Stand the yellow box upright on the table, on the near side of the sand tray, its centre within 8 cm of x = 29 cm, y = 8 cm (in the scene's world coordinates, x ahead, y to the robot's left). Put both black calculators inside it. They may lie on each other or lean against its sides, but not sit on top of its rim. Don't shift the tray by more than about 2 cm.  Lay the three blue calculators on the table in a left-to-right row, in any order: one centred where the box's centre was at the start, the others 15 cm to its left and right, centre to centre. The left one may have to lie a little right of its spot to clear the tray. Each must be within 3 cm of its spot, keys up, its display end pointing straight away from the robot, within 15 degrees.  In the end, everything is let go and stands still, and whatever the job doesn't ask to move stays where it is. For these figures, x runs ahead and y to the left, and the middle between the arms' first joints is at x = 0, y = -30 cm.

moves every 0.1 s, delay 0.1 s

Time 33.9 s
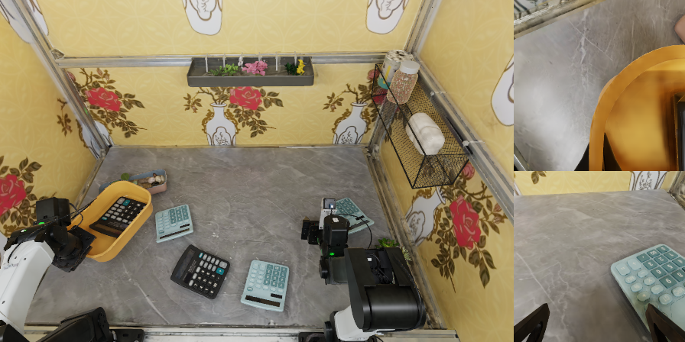C548 R549698377501548588600504496093 L372685340476592530542482589005

L475537467494486500496
L478539471495487500496
L487540482496492500496
L493540491496496500496
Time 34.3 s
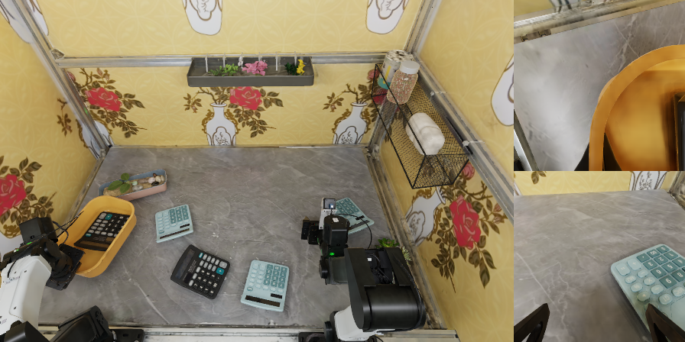C548 R549698377501548588600504496093 L365695330471593523527484595005

L497533498497499500496
L498528499497500500496
L498522499497499500496
L499519497496499499496
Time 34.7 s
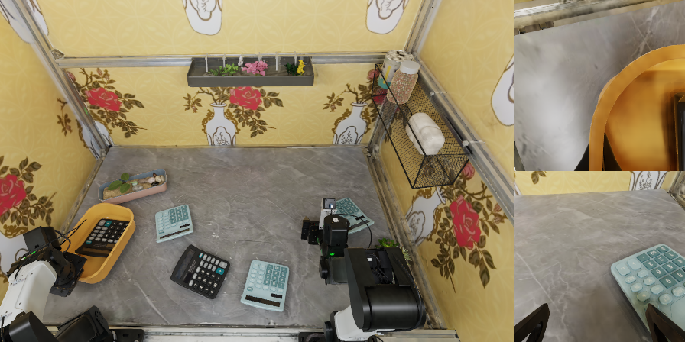C548 R549698377501548588600504496093 L364700331470592525527483595005

L500518496495499499496
L501518494495500498496
L502517492495500498526
L503516491494499498526
